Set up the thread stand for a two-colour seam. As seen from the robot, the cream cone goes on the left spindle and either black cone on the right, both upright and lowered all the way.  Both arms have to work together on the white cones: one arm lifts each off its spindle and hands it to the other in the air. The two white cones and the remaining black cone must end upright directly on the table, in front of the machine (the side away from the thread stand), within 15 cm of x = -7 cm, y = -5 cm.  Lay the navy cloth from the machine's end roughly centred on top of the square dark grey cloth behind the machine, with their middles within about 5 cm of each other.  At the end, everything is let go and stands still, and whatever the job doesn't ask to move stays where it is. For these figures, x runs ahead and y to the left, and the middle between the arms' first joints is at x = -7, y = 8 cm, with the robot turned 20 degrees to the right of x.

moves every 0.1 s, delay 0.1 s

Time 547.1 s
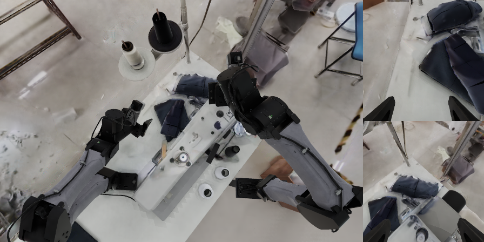C575 R535649320493571570600500510090 L458703309544565562583499444077

L494480498507495497500
L496481499507495497507
L496481500507495497507
L497479500508495497500
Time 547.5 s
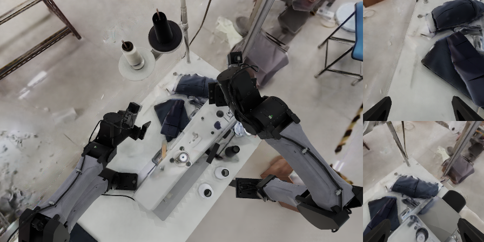C575 R535649320493571570600500510090 L455702306539566563585499448088

L498479502509496496500
L497478503509496496500
L497478502509496496500
L499478503509497496500
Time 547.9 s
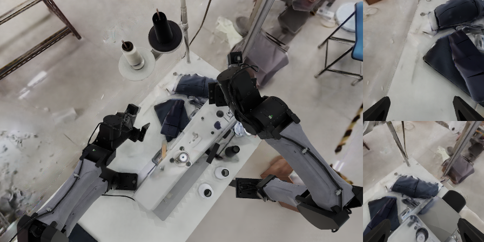C575 R535649320493571570600500510090 L454701304537567565587499451088

L500479505509498496500
L501480507509498495500
L502479509510499495500
L502478509510499495500
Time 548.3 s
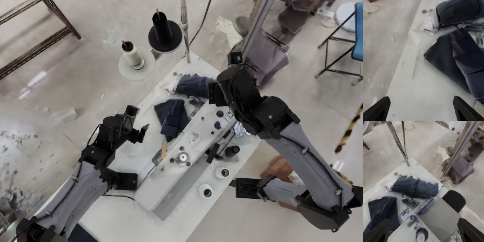C575 R535649320493571570600500510090 L453701303535568564588499452088

L503478509511499495500
L503480509510499495500
L502485508508500496500
L502490507506500498500
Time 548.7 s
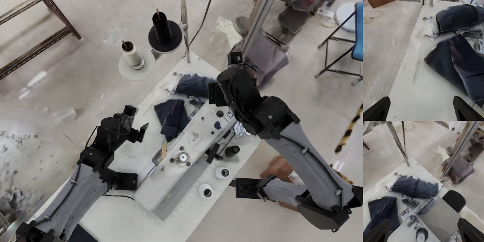C575 R535649320493571570600500510090 L453698304537564568588499453088

L502493505504500499500
L502495503
L500497502
hold
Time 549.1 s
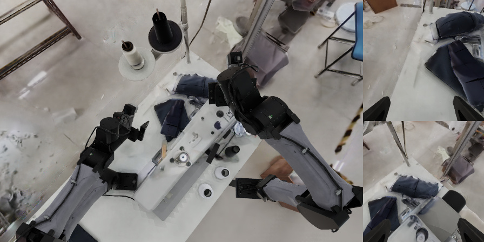C575 R535649320493571570600500510090 L454696305538561570588500453088

hold
hold
hold
L506501501497501501500
L513502502495501503500
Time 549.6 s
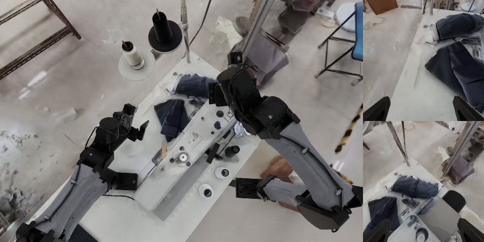C575 R535649320493571570600500510090 L454696305537560571588500453088

L524501504492501504500
L530496508490500505500
L532493511490497505500
L531496511489495506500
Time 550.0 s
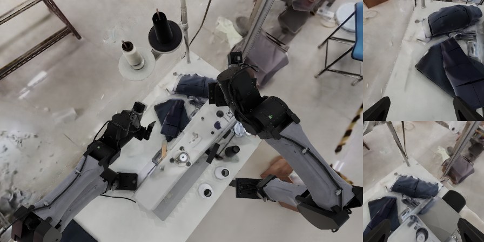C575 R535649320493571570600500510090 L462697306537567564586500449088

L529500509487493507500
L527503509486492508500
L525505509487491508500
L524506508487490508500
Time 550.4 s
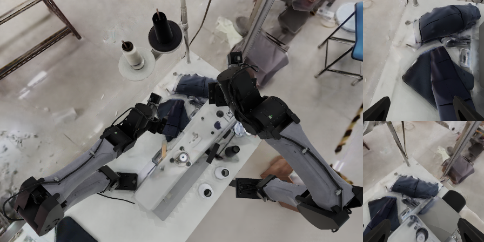C575 R535649320493571570600500510090 L475696311533574558587500452088

L522508507488489508500
L520508507488489508500
L518508507489488508500
L516508507489488508500
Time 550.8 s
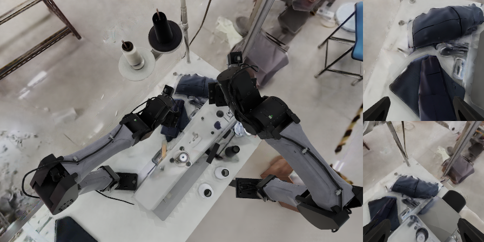C575 R535649320493571570600500510090 L485696315525580554591499459088

L514510506490488508500
L511512504490488508500
L503521500492491508500
L497528496493494508500
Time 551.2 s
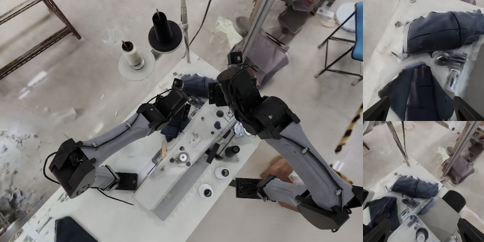C575 R535649320493571570600500510090 L493698320518584551595499469088

L493534494494496507500
L493536494495497506500
L494539494497498505500
L496538496498499505500
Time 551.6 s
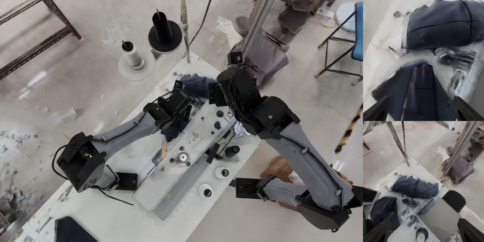C575 R535649320493571570600500510090 L492705319514586549596500471088

L498527497499499504500
L500524499499500503500
L500522498
L498523497498500503500
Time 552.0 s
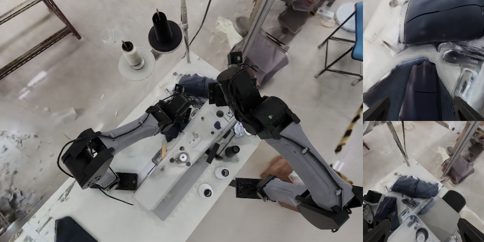C575 R535649320493571570600500510090 L492711319514586549596501472088

L497524496498500504500
L497521496498500504500
L497521496498500504500
L496521496497500504500
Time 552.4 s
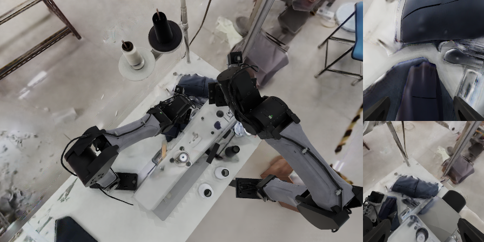C575 R535649320493571570600500510090 L492715319514586549596500472088

L496521496497500504500
L496521495497500505500
L496518495497500505500
L495516495497500505500
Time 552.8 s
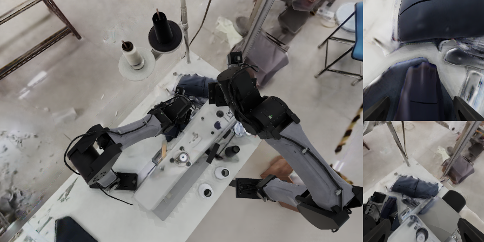C575 R535649320493571570600500510090 L493718320514586549596500472088

L495514494497500504500
L495513494497500504500
L494513494497500505500
L495513494497500505500
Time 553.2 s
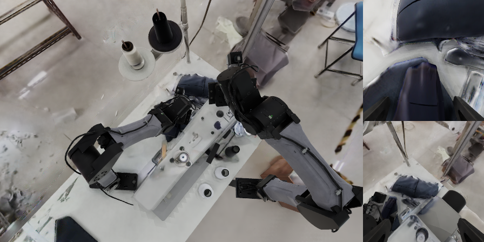C575 R535649320493571570600500510090 L493718320514586549596500472088

L495512495497500504500
L495508495498500504500
L496506496498500503500
L496506496498500502500
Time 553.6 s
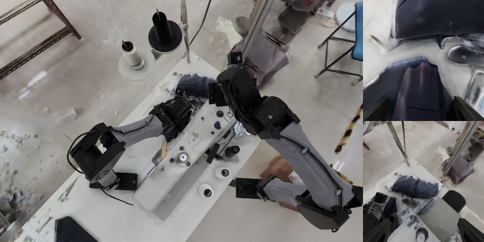C575 R535649320493571570600500510090 L492720319513586549596502472088

L496505496497500502500
L497505496497500502500
L497505496497500502500
L497504496
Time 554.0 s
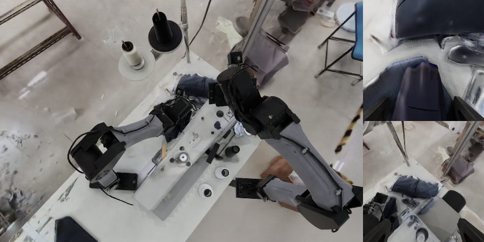C575 R535649320493571570600500510090 L492720319512586549596503472088

L498504497
L498504497
L498504497
L498504497498500502500
L498504497499500504500
L499504499499501503500
L500503502498502503500
L501503504498503502500
L502503505498504502500
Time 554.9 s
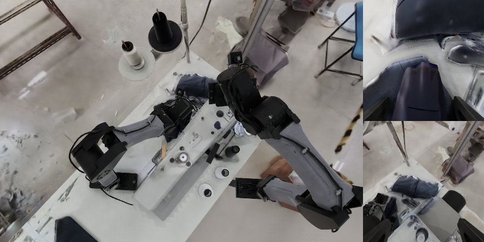C575 R535649320493571570600500510090 L492720320510586550596505472088

L503503505497505501500
L503503506497506501500
L504502508497506500500
L504502508497507500500
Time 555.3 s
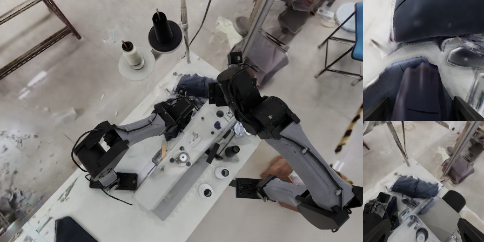C575 R535649320493571570600500510090 L493720321509586550595508470088

L505502508497507499500
L506502507497507498500
L506502505497506498500
L506501503497505498500
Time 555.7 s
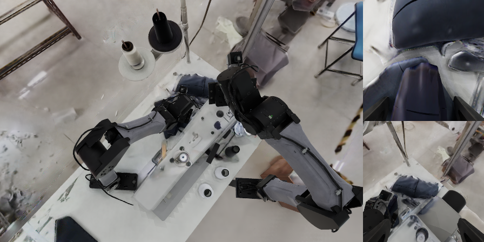C575 R535649320493571570600500510090 L493720323509586550594509467088

L506501502497504497500
L505501502497504497500
L505501502497504497500
L506501502497503497500
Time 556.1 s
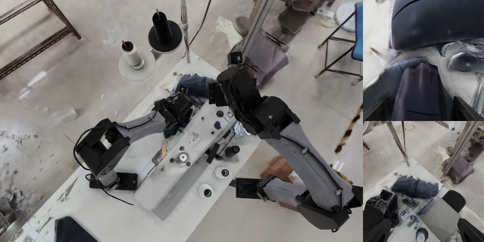C575 R535649320493571570600500510090 L493721323510586550593510466088

L506501501497503497500
L505501501497503497500
L505501501497503497500
L505501501497503497500
L506501502497503497500
L507501503497503497500
L508501504497503497500
L509501505497503497500
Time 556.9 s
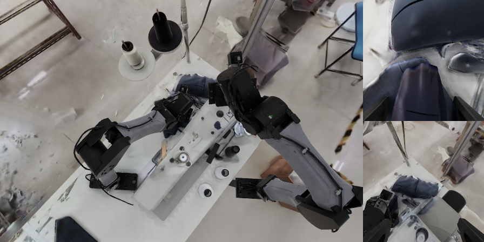C575 R535649320493571570600500510090 L493721324510586550593509466088

L508500504497503497500
L507500502497503497500
L506499501497503497500
L506498501497503497500
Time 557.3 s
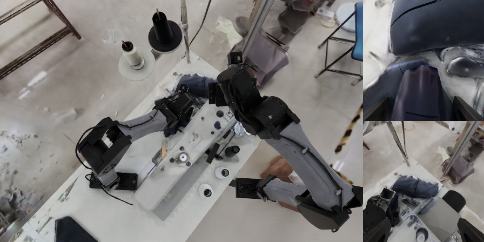C575 R535649320493571570600500510090 L494720325510586550594509466088

L506497501497503497500
L506496502497503497500
L506495502497503497500
L506495502497503497500
L506494502497503497500
L506493502498503498500
L506492503498503498500
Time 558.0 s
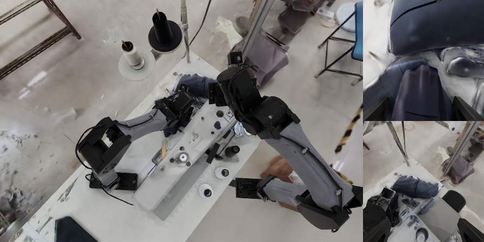C575 R535649320493571570600500510090 L494720325510587549594509466088

L506492503498503498500
L506491503498503497500
L507490504499503497500
L506489504499503497500
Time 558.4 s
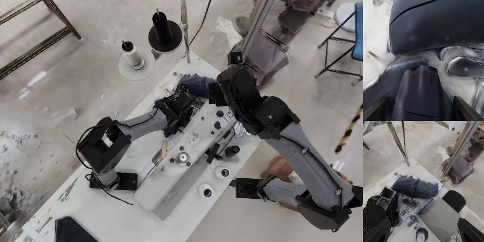C575 R535649320493571570600500510090 L494720325510587548593509465088

L507488504499503497500
L506485505500503497500
L506481505500503497500
L506477505500503497500
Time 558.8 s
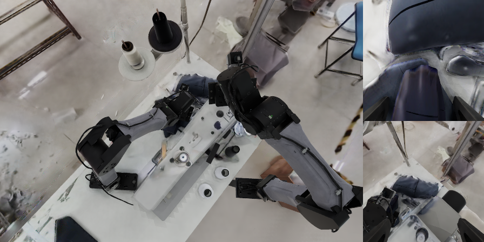C575 R535649320493571570600500510090 L494720324510588547593508465088

L506472506501503497500
L506468507502503496500
L506465507502503496500
L507460508503503495500
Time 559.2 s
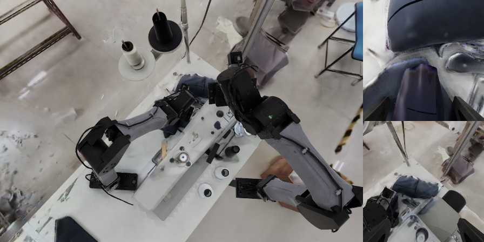C575 R535649320493571570600500510090 L493720323508589544593509464088

L507455509504502494500
L507452509505502494500
L506450509505502494500
L505449508505502494500
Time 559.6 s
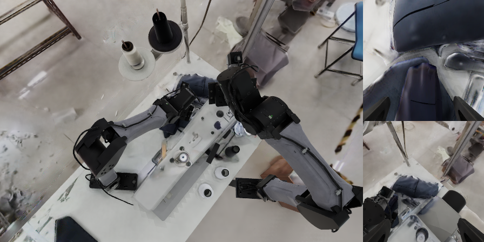C575 R535649320493571570600500510090 L493715323508590543593509464088

L504449508505502494500
L503447507505502494500
L503445507505503494500
L502446507504503495500
